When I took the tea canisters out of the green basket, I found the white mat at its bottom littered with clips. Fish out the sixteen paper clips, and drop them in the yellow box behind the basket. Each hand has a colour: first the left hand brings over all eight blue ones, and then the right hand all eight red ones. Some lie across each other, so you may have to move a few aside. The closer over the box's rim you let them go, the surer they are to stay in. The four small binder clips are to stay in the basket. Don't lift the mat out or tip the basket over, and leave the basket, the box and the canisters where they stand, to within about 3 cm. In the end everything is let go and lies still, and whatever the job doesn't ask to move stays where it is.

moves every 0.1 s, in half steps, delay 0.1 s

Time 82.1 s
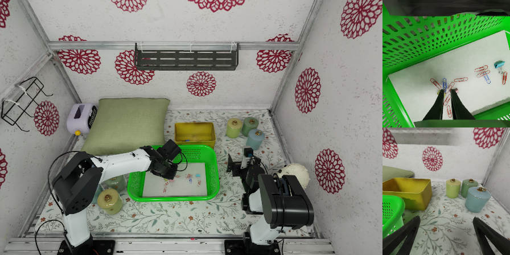C549 R553688374492518598600499508093 L474707359513595530594498465015

L496508495
L499504498
hold
hold
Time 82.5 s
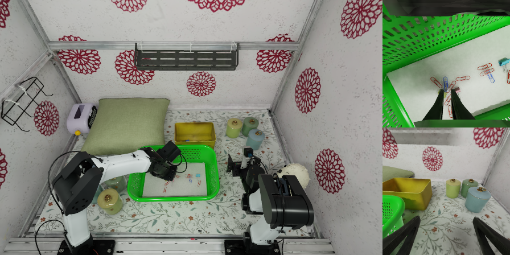C549 R553688374492518598600499508093 L473708359513595530593498464015

hold
L494520496498506505500
L491536493495510510500
L488546492492508514500
L490552491490506514500
L490546491490502512500
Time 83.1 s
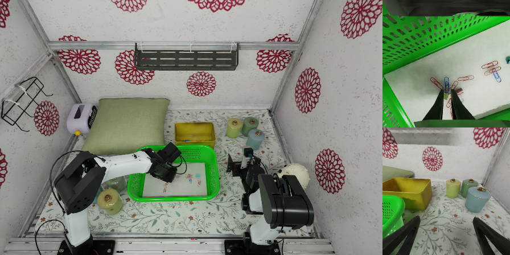C549 R553688374492518598600499508093 L472712358510596528592502461015

L490538491491502510500
L489538489490500508500
L489538489490500508500
L489540489488500509485
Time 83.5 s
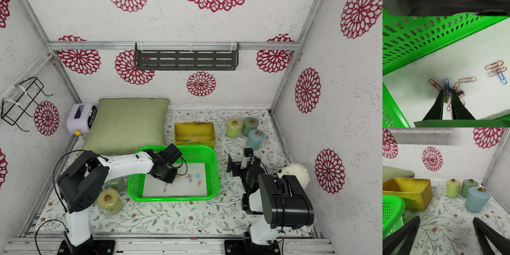C549 R553688374492518598600499508093 L472713358510595528592502460015

L487540488488500509485
L484540487489500511495
L484540487489500511495
L484540485489498511495
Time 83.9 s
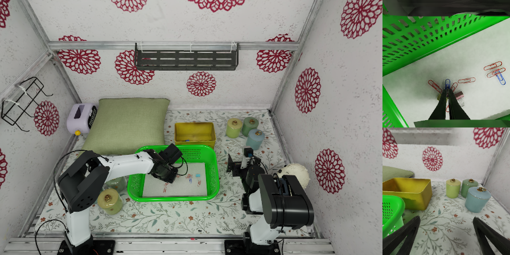C549 R553688374492518598600499508093 L473712359510595529592502460006

L484540487489498511495
L484540487489498511495
L484540487488498509495
L484540487486498509495
L484540487486498509495
L489516489493498505495
L495492493497500499495
L494484496
L494478496
L496448495
L499418498
L505382509
L513360517
L505382509
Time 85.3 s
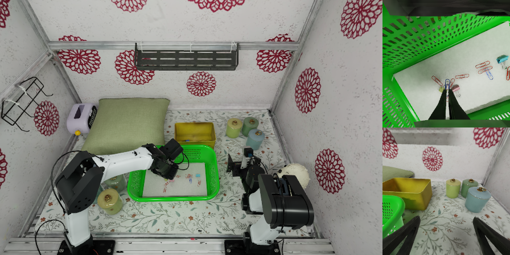C549 R553688374492518598600499508093 L475700361511595529591502459006

L493414498
L480456486491498505495
L480478486491498505495
L486482492494498502495
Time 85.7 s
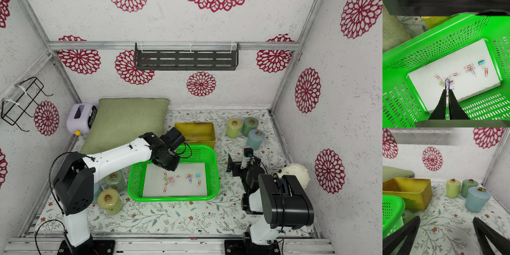C549 R553688374492518598600499508093 L476692361510595528591503459006

L492482496
L496480501
L497480503
L499480503
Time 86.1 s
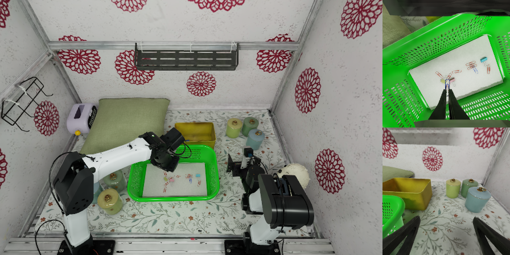C549 R553688374492518598600499508093 L475691360509596527591503459006

L498486501
L499490498
L502492499
L502496499
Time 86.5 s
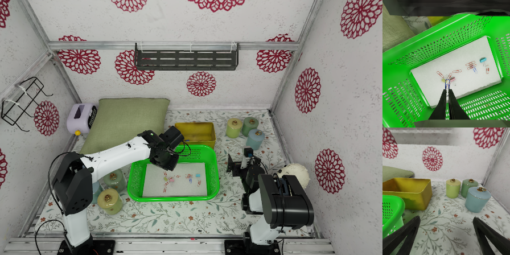C549 R553688374492518598600499508093 L474690360509596527591503460006

hold
hold
hold
hold
